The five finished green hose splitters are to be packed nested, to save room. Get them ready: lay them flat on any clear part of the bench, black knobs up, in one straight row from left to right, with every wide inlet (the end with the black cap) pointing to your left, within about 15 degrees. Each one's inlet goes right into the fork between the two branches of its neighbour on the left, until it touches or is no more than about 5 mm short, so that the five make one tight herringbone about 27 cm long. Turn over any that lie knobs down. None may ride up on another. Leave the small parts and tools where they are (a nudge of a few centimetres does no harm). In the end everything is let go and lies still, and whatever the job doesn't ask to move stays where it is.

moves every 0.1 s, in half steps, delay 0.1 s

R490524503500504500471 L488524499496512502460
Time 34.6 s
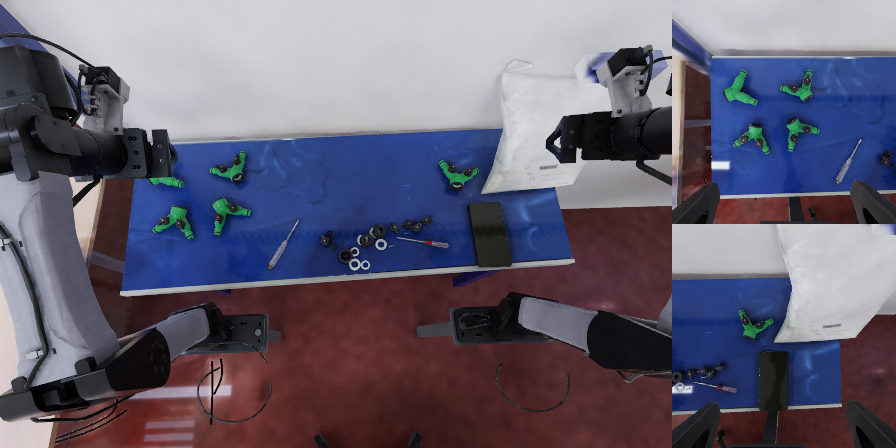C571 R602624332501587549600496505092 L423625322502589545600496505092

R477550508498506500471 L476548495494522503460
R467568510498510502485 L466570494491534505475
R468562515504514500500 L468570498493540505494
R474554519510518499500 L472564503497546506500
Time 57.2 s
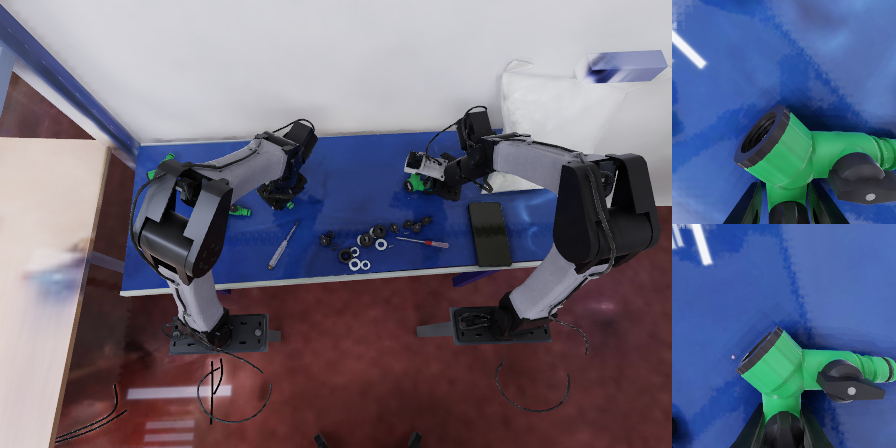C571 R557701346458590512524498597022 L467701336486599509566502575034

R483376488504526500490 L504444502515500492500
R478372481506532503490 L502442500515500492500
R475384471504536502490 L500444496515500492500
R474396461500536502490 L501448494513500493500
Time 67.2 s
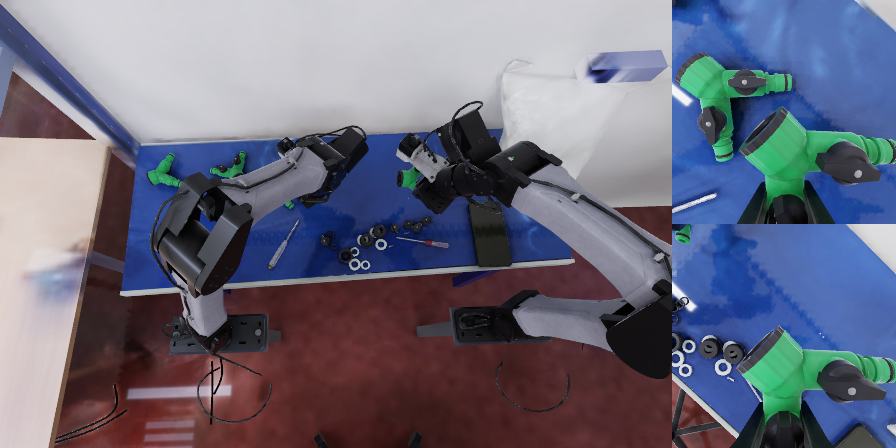C571 R545667329469590531566497575022 L485690339478592531573494568022

L488504499501486510490
L486502498501488510490
L488500499501490510490
L488496499501492510490
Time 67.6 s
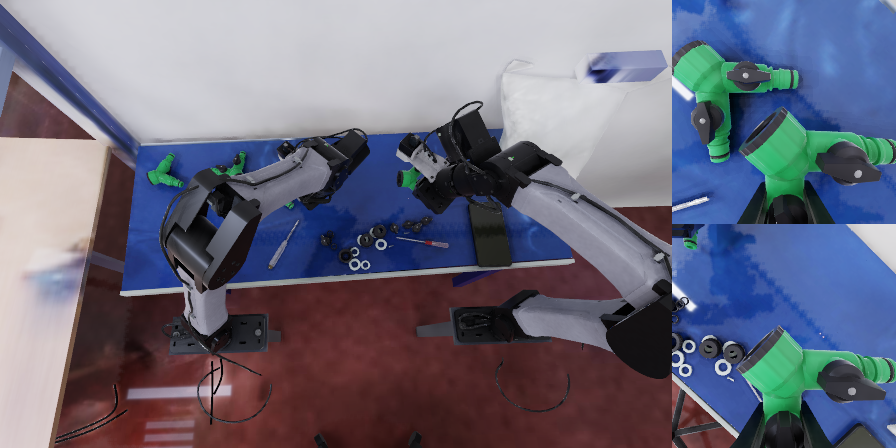C571 R545667329469590531566497575022 L485693339476593530570495572022

L488492501501494510490
L490486501503494510490
L490486501503496510490
L488486501501496510490
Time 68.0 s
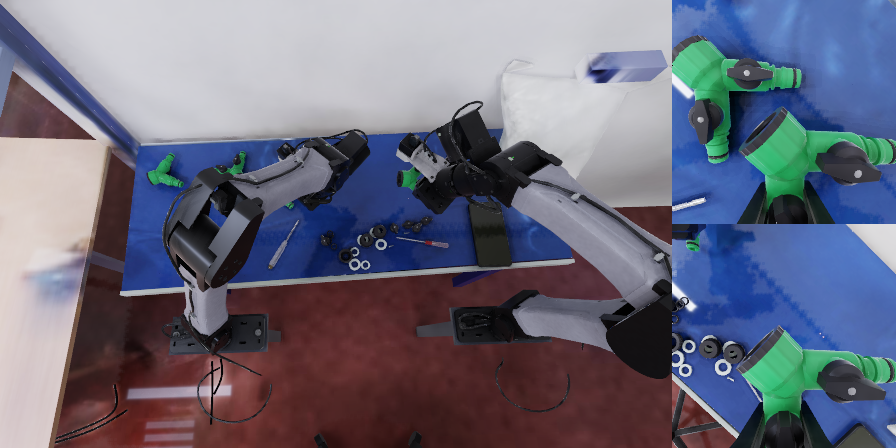C571 R545667329469590531566497575022 L485694339476593529568495573022

L486488498501496510490
L484490496499498510490
L485494492497498510490
L489498493497500508490
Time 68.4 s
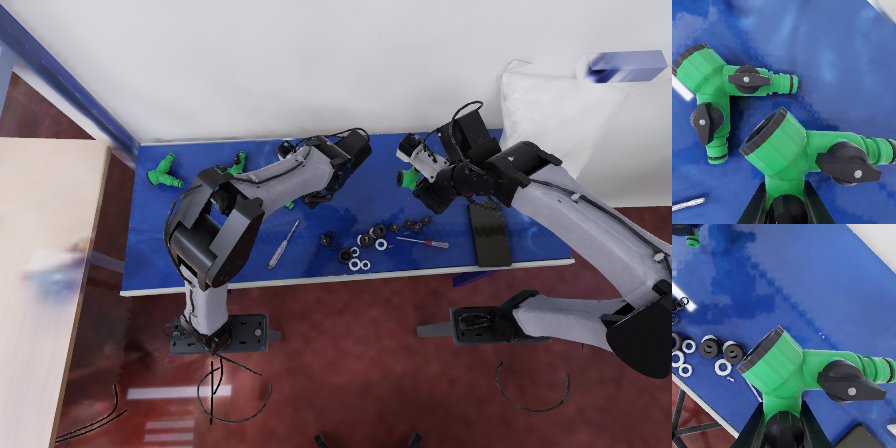C571 R545667329469590531566497575022 L484692340474592530568495574022

L494498495
L498500496
hold
hold
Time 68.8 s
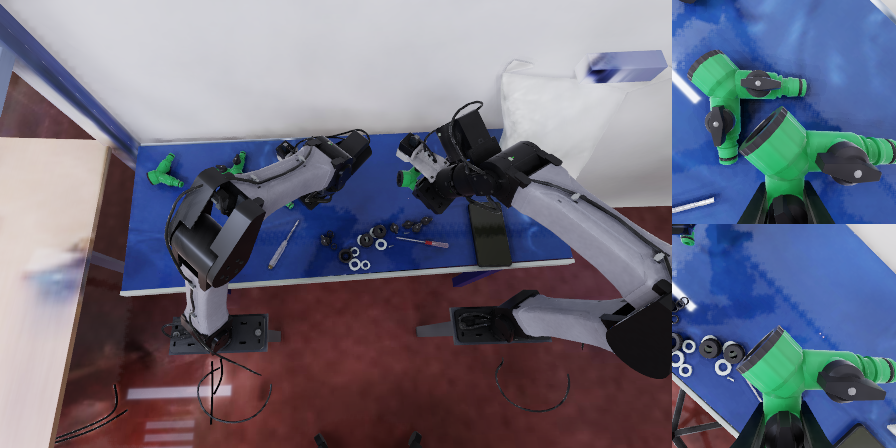C571 R545667329469590531566497575022 L483692339471591529568498574022

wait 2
L494518499498498498490
L490530497496498498490
L488540497494496497490
L486546496494496495490
L490544499497496494490
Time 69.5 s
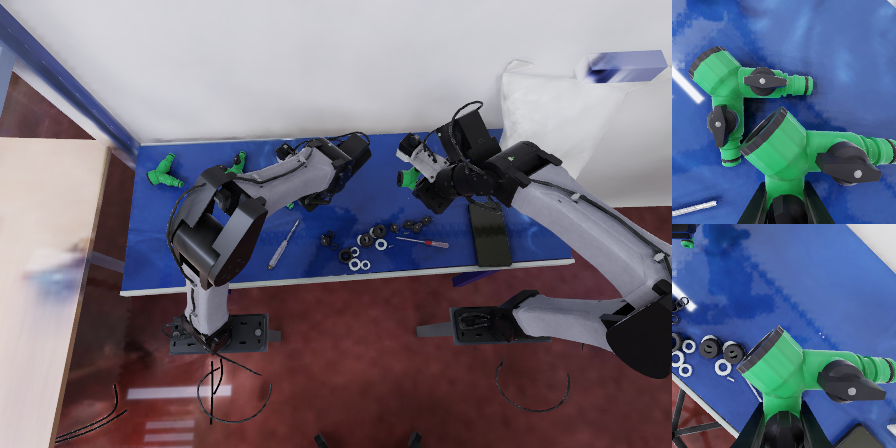C571 R545667329469590531566497575022 L482694338470591528568500574022

L492538501497496492490
L490530503499496492490
L486526502499498492490
L482524502499498492490
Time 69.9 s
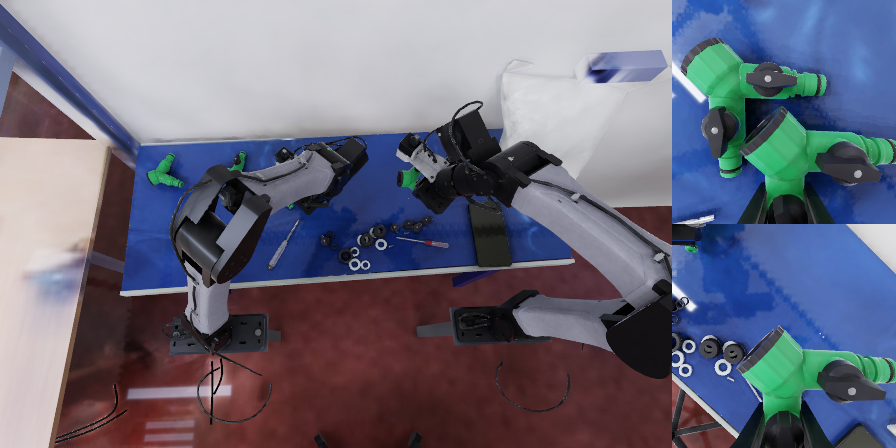C571 R545667329469590531566497575022 L481698337469591527567501574022

L483520504499498492490
L491512507499500490490
L497508506501500490490
L500506504499502492490
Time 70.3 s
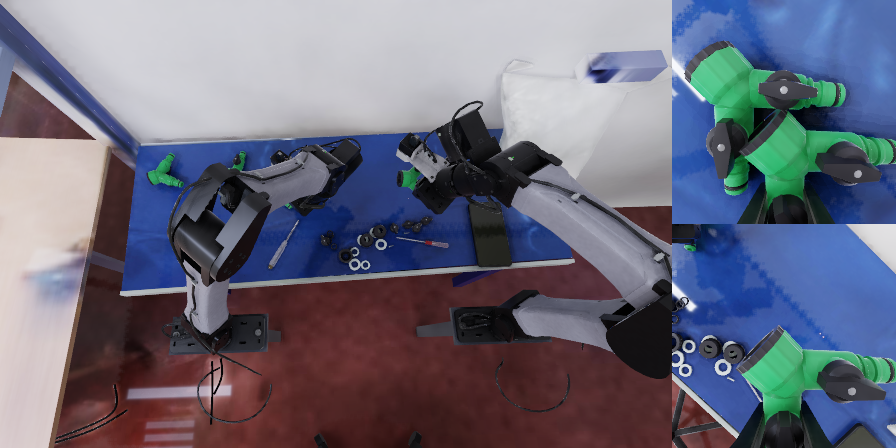C571 R545667329469590531566497575022 L478700337468591526566502575022

L500506504499502492490
L500504504501500492490
L500504504501500492490
L500504502501500492490
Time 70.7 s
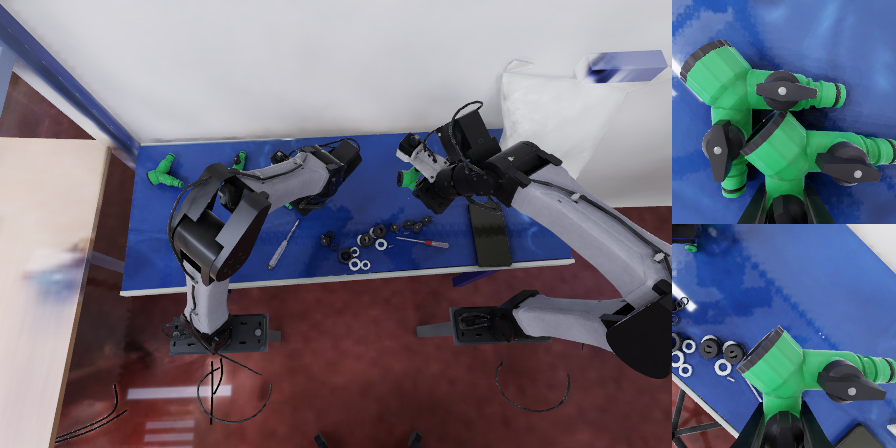C571 R545667329469590531566497575022 L478700337469591526566501575022

L502500500499500494490
L502500500
hold
hold
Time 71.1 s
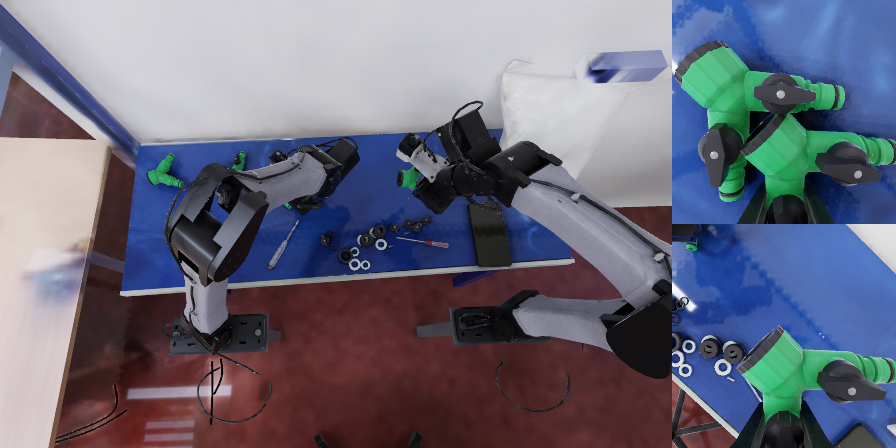C571 R545667329469590531566497575022 L478700338471592526566500575022

hold
hold
hold
L502502500500500498514
L502502500500500498514
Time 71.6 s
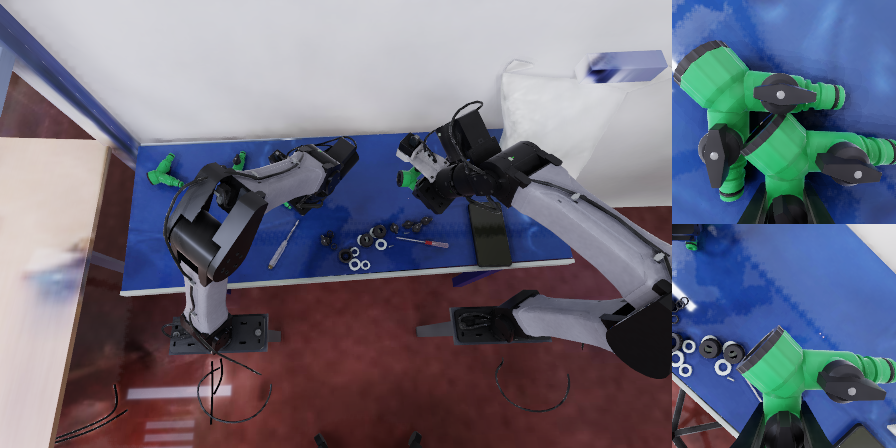C571 R545667329469590531566497575022 L478700338471592526566500575022

L502502498500500498512
hold
L500496502
L500496502
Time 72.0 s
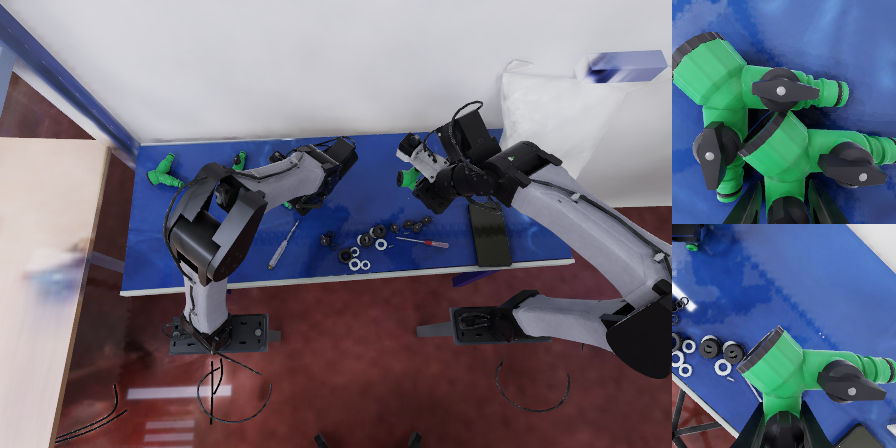C571 R545667329469590531566497575022 L479701337473593525566499575034

L500482504506502501500
L502470504508502499500
L501456506513500495500
L501444506515500494500
L502438504515500492500
L500438502515500492500
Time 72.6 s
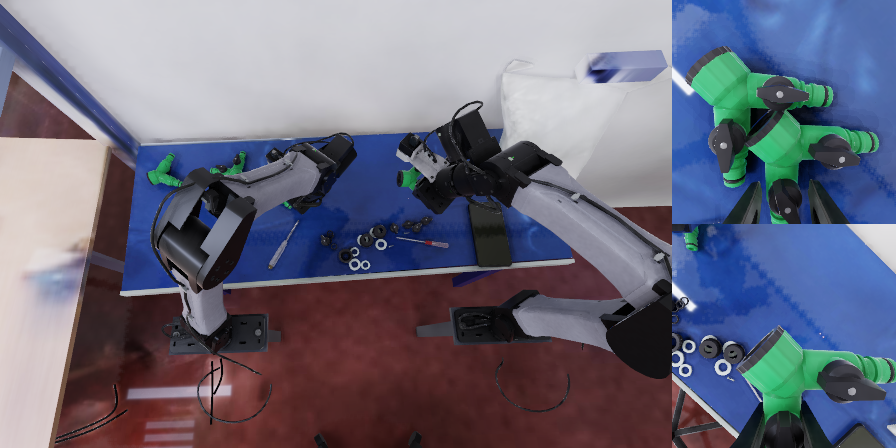C571 R545667329469590531566497575022 L479696338476593529566493575034

R477508504 L502428496519502490500
R453516511 L505418491521504488500
R449516510 L505428492519504490500
R434518513 L480442500509500493500
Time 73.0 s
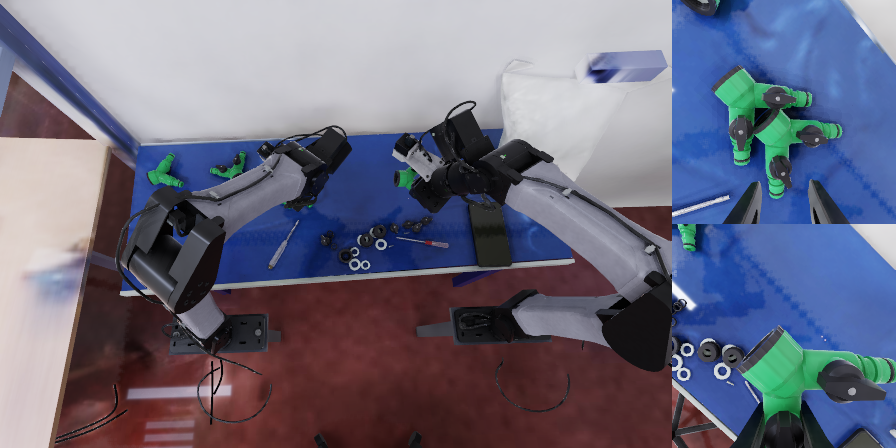C571 R542669330470591530566497575022 L479685338483591538565481574034

R428516516504504502490 L452462501498496498500
R415520521504504504490 L426480500490494501507
R411524522504504504490 L408486498486490500507
R413526523504506504490 L408492492484492500500
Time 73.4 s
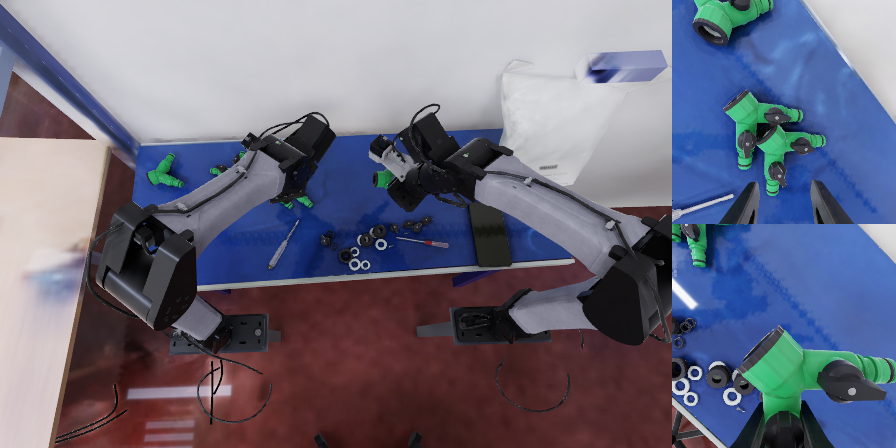C571 R531673332470591529565498576022 L472678340485590540561476575039

R413526523504506502490 L415496488484494500500
R411526520504506502490 L417498489484496500500
R413528521504506502490 L417500489484496498500
R415530519504506502490 L417500491484496498500
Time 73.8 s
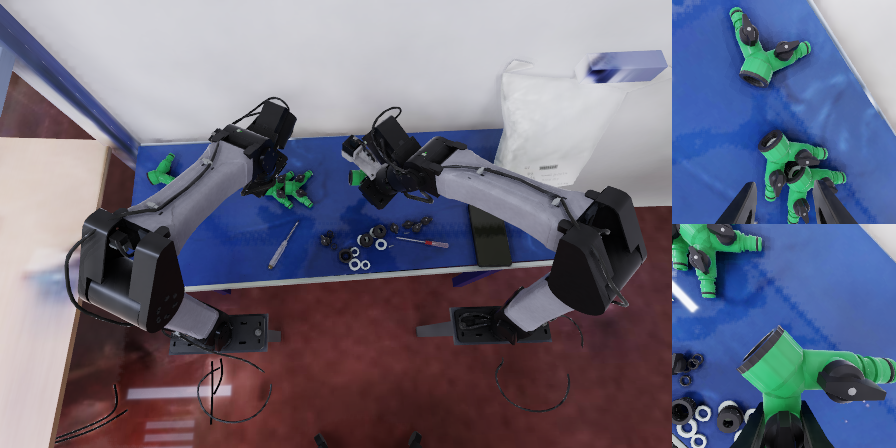C571 R518679336469591529565497576022 L457677341483592534555480581041

R418534517504504502490 L419500491484498496500
R418538513 L420502491484498496500
R418540511 L422500491484498496500
R422548509 L424500494484498496500
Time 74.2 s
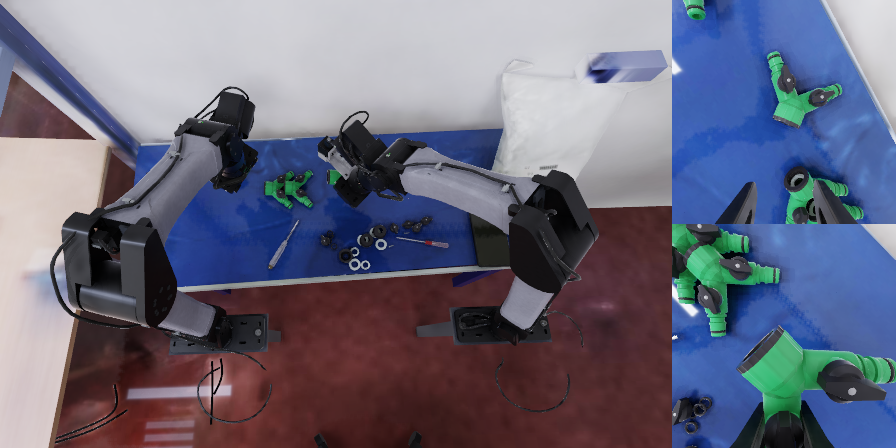C571 R505685339469590530565497576022 L442678342483594528550484585041

R427554508 L426502498485498494500
R451540503 L427502506485498494500
R472520499 L426506510485498494500
R486502496 L427512508485498494500
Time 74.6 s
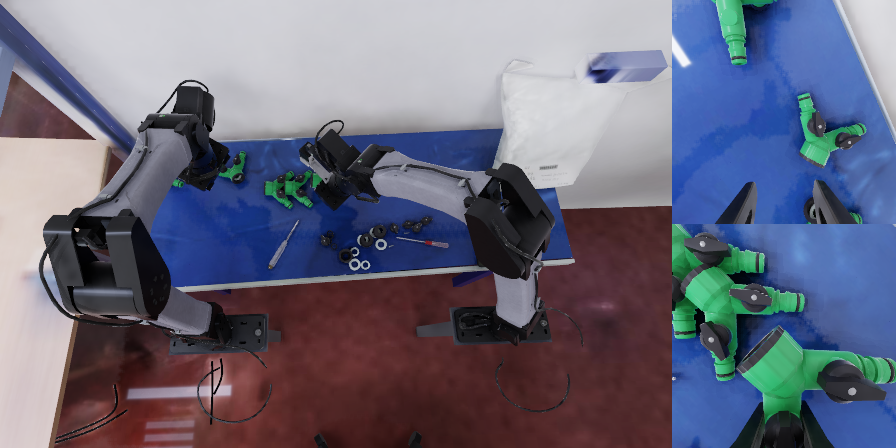C571 R496693340469590530565497576022 L428678342483596523544487589041

R486496496 L427516506483496494500
R488498497 L455512503487500494500
R489498495 L461512506487500494500
R491500495 L464512502489500495500
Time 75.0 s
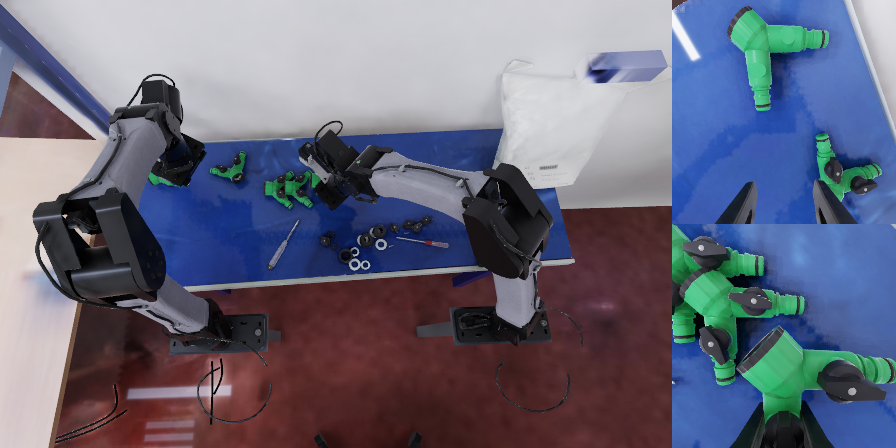C571 R496693341469590531566497575022 L416679343483597517540491591041

R494502495 L459512507489498495500
R498504498 L468512502491498495500
R502504500 L478514502491500495500
R502504500 L484516502491502495500
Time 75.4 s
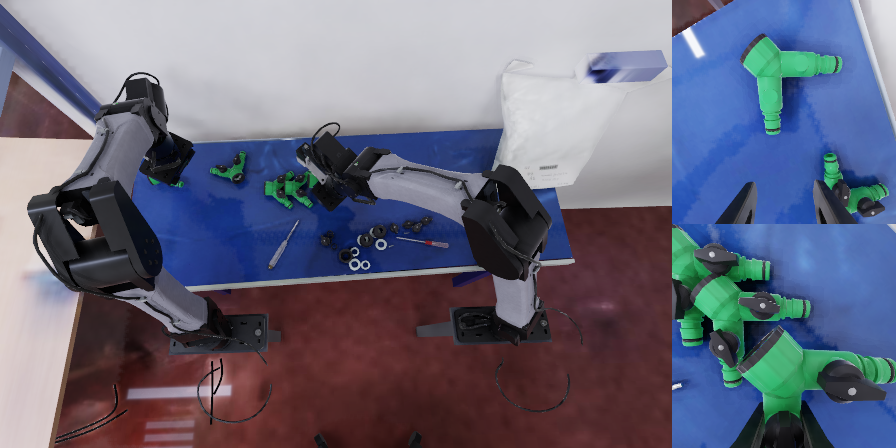C571 R495692340469590531566497575022 L409681344484598514538493592041

R502504500 L483516504491500495500
L483516504491498495500
L486514502492498495500
L486514502492500495500
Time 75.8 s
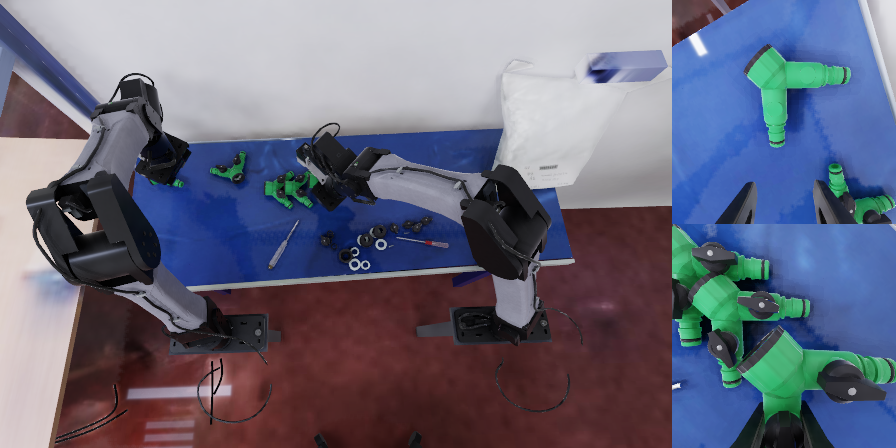C571 R495693340469590531566497575022 L406682344485598512537494593041

L486514502492500495500
L487514505492500495500
L494510503492500497500
L498508504494500497500
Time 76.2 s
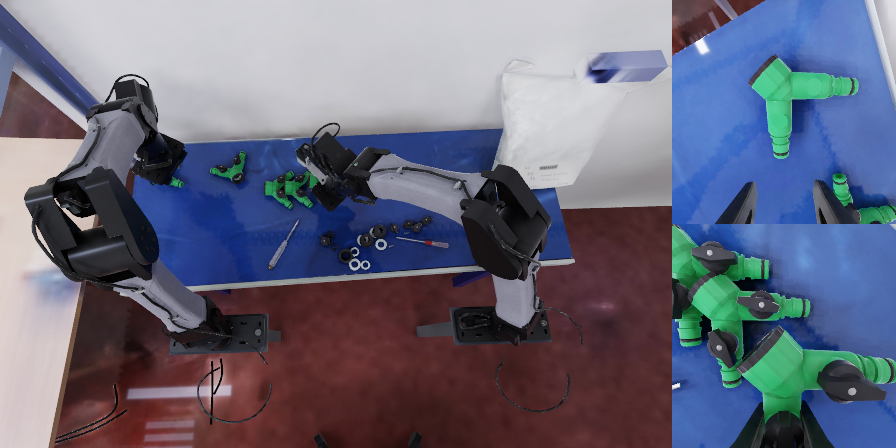C571 R495693340469590531566497575022 L404684344485598511537495593041

L500506502494500497500
L500506502494500497500
L500506502494500497500
L500506502494500497500
L500506500
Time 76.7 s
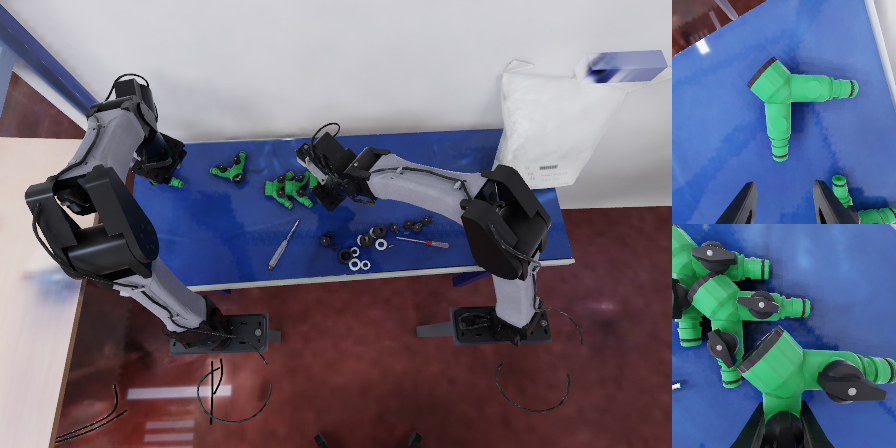C571 R495693340469590531566497575022 L404684345485598510537496593041

L502504496
L502502496
hold
hold
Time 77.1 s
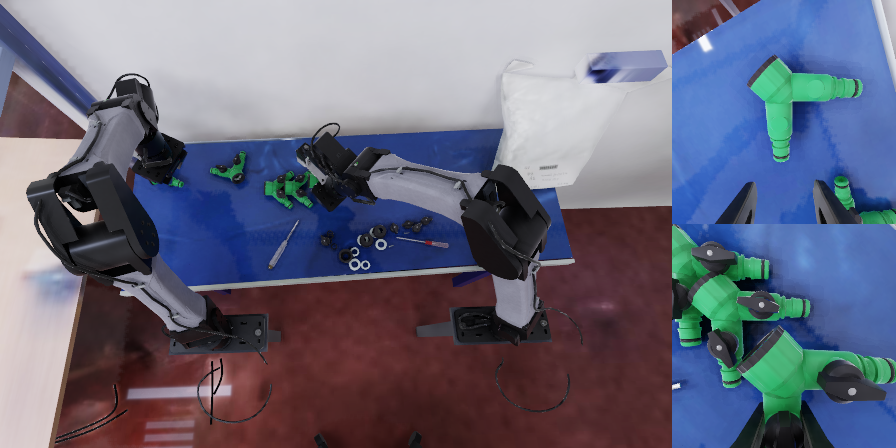C571 R495693340469590531566497575022 L404685344486599508537497593041

hold
R498514498496500500490 L496522500
R494526497 L492540499500498500500
R494532497494498501490 L490552499
R492530495494498501490 L492558499502496500500
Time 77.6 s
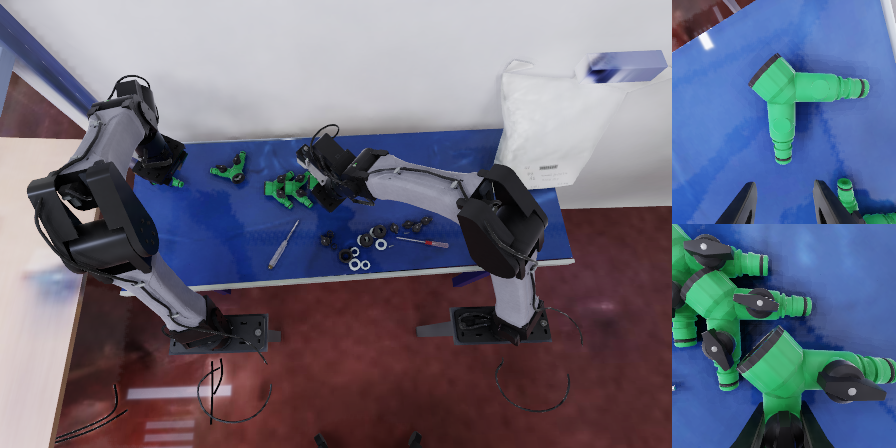C571 R495695340470590531566497575022 L403687344487599507536499593041

R492522495494498503490 L492550503
R491518493494496503490 L493540509506498501500
R493514493494496503490 L493534511508498501500
R493510493494496503490 L495526508506498503500
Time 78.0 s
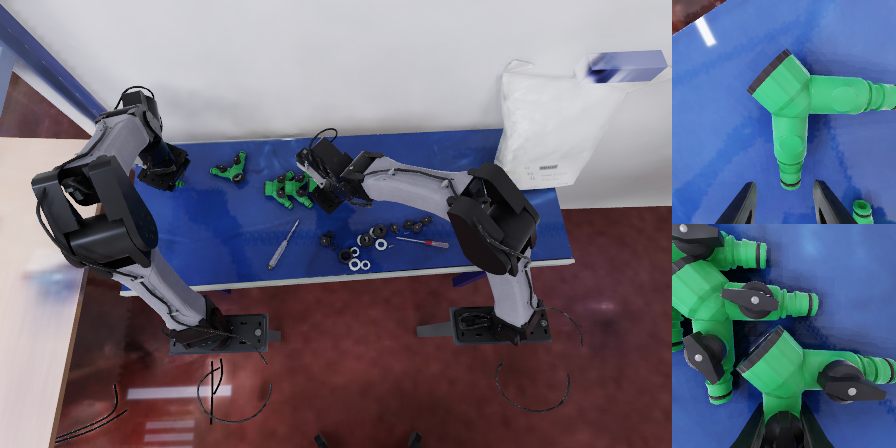C571 R494699340470591530566497575022 L402693343487599505535500594041

R489506495496498504490 L495526506
R483506494 L496526504
R479504494 L496530504
R476502495 L496530502
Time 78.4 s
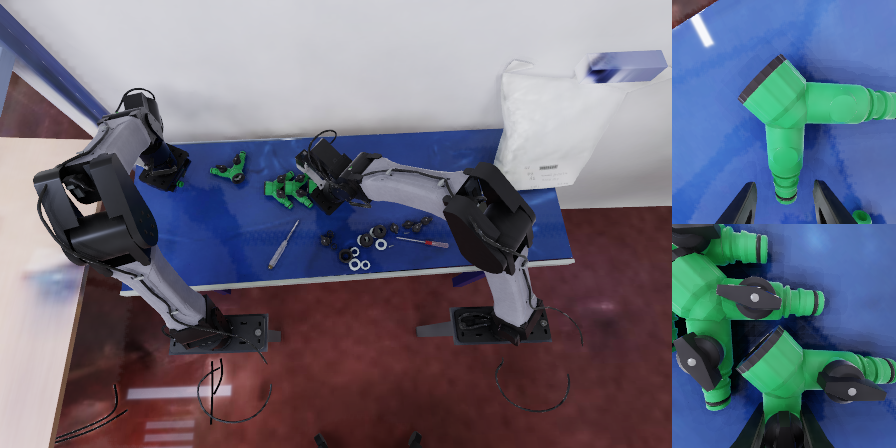C571 R494700340470591529566498575022 L402695344487599506535499594041

R483502494 L496524502
R485502490 L496518502
R489502489 L496514502
R489502489 L496514500
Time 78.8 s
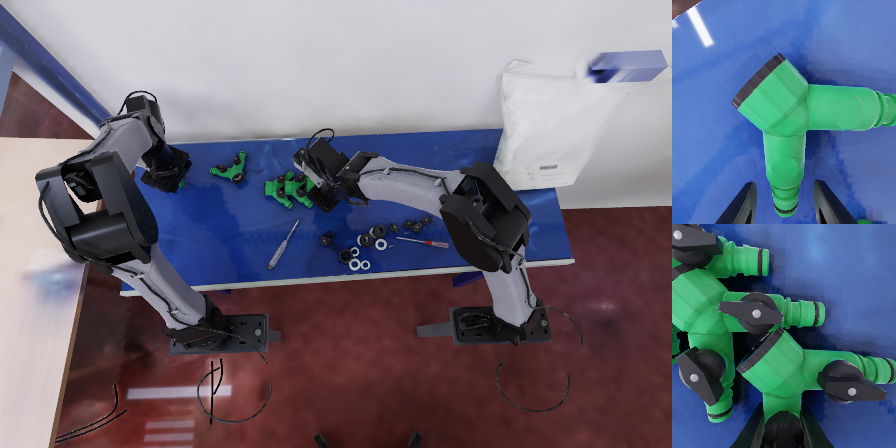C571 R492700341470591529566498575022 L402697344487599506535499594041

R491502489 L496514500
R491502489 L498514500
R493502489 L498510500
R495502489 L498504502
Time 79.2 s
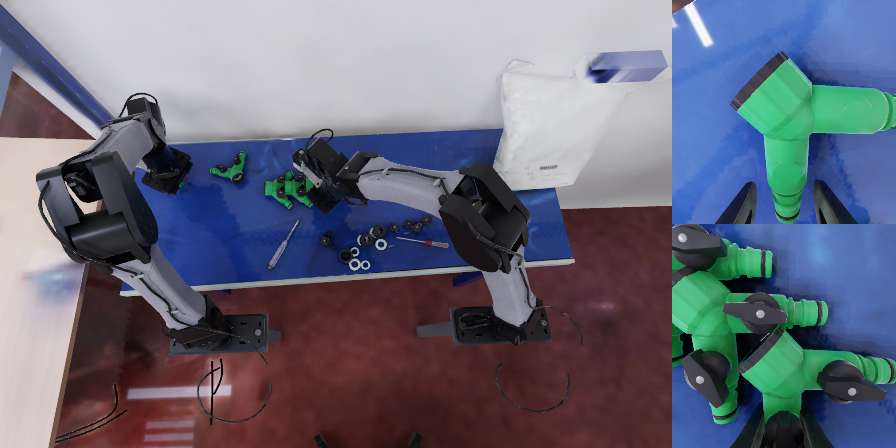C571 R491700341469591529566498575022 L402698343487599506535498594041

R497502492 L498502502
R500502496
hold
R504502498
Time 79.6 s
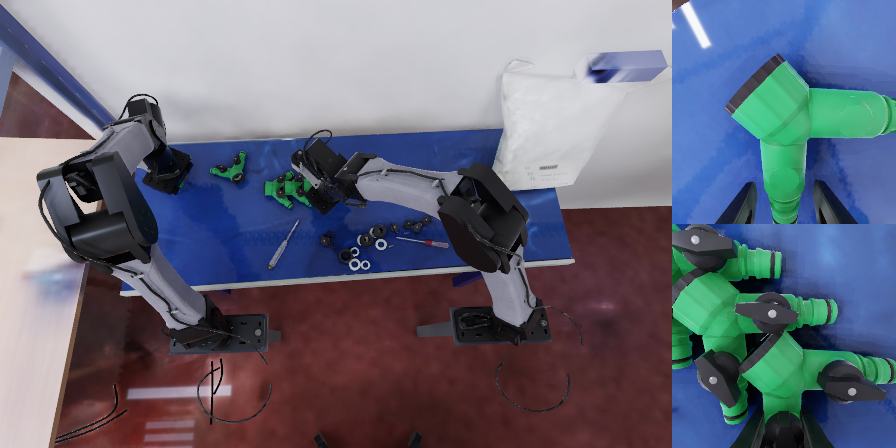C571 R491700340468591528566499575022 L402698344487599508535497594041

R504502498
R504502498
R504502498
R504502498
R504502498
R504502498
R504502498
R502502498498500498514 L500498500500500500460
R504502498498500498514 L500498500500500500460
R504502498498500498512 L500498500500500500481
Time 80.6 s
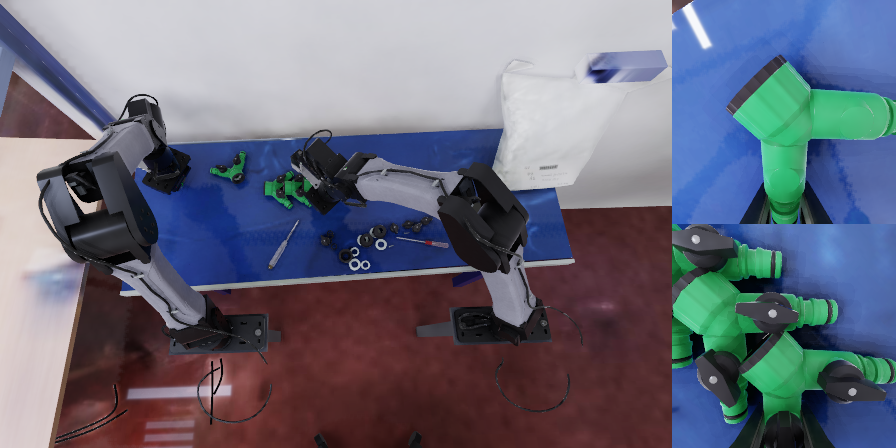C571 R490700340468591528566500575028 L402698344486599508535498594020

L500498502500500500481
L500498502500500500481
hold
R500488502502500502500 L500474502
R498476504506500505500 L500448502
R498462504505500507500 L520428498509504493490
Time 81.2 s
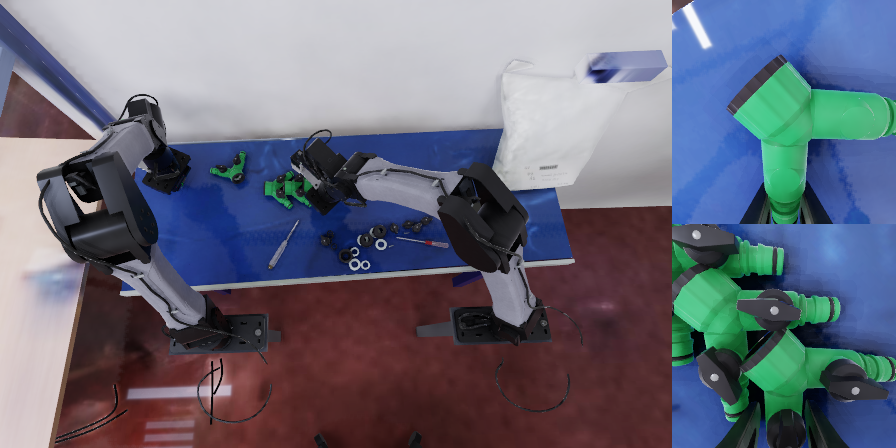C571 R491701340469591527566500576034 L402698344486599507535498594020

R498450504507500509500 L538410498519510488490
R498446504509500509500 L545416497522512486490
R498430504511500511500 L565426493524516483490
R498412504512500515500 L582444487525522477490
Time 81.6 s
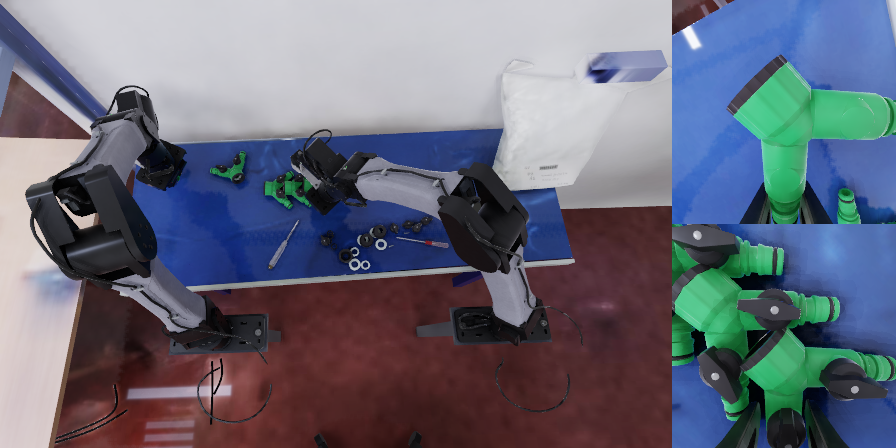C571 R491700340468591527566500576034 L404688344488598515535490593020

R504390500516500518500 L598456485525526475490
R511378495516500520500 L603452497531528473490
R513396491514500518500 L581452513530524479490
R519410496498510516500 L583452517537524478490
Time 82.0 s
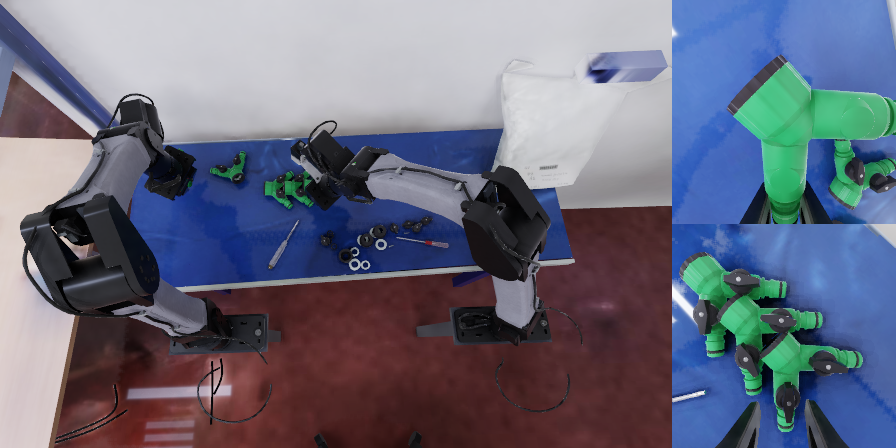C571 R490688340462587532566501576034 L415684338500598521540480589020

R524424499482520514500 L591452518539526478490
R532430500468528513513 L605450512543528475490
R535416510466536516513 L611444516545530473490
R539414510464538518507 L608444520547528471490
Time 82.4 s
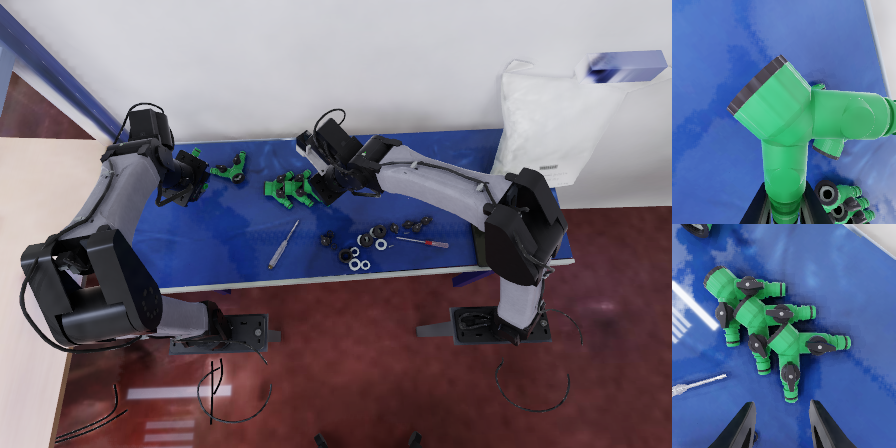C571 R493681339462588527571510570043 L427681336511594532546467582020

R542422503460538518500 L608444520547526471490
R543424497460536518500 L610444520548526469490
R541422496460536518500 L613440519550526469490
R539424496460536518500 L612438521550526469490
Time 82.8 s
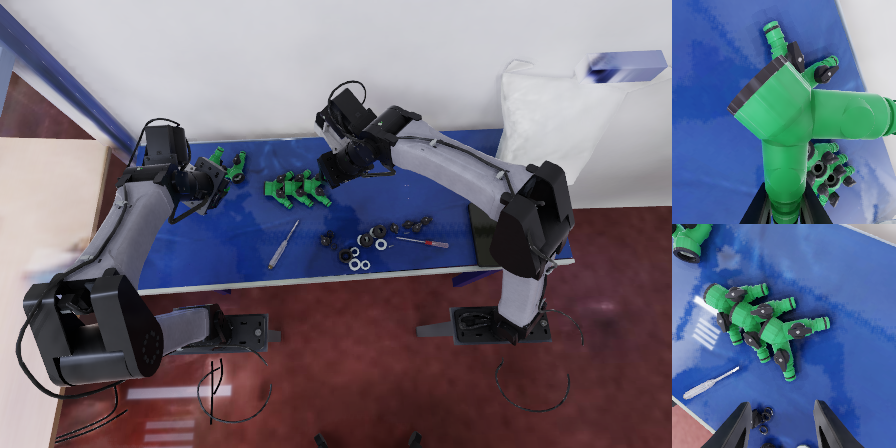C571 R499674341461591516582526551047 L441679334525587543550450571020

R537424496460536518500 L613436519550526467490
R537430494458536517500 L612434521550526467490
R535436492456536517500 L613432519552526468490
R535442492456536517500 L615430519552526466490
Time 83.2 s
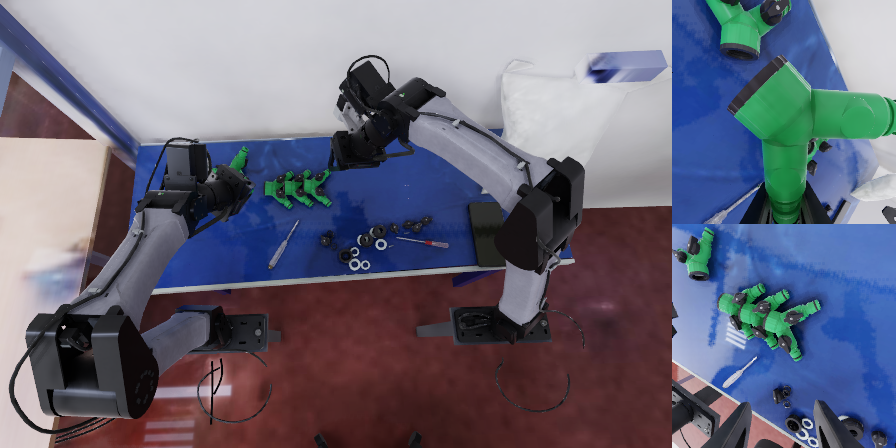C571 R504666342457590506587540529047 L455676332539576552550435558020

R533448492454536515500 L615426517554526466490
R531454491454536515500 L615422519554526464490
R529456493452536515500 L615418517556526464490
R529464493450536513500 L615412517556526464490
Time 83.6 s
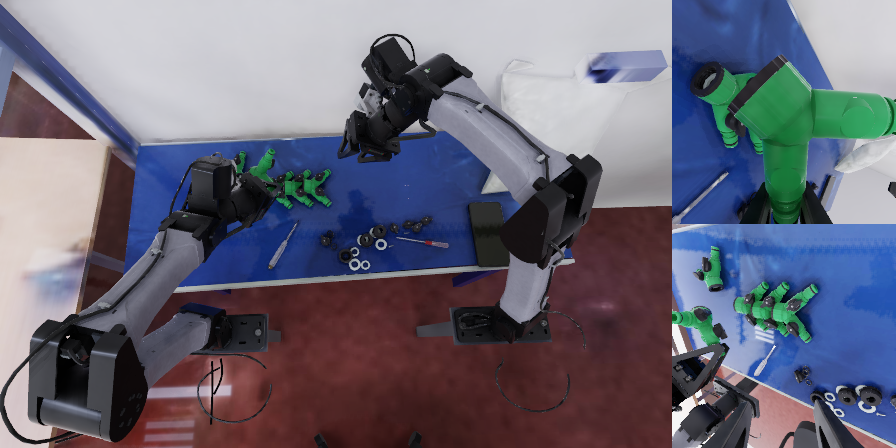C571 R509658343450587497587550505047 L470676331552563557547423543020

R529466493450534513500 L615408515557526462490
R527468491450534513500 L613408515559524462490
R525466491450534515500 L611414514556524464490
R523466492450536515500 L610416510554522464490
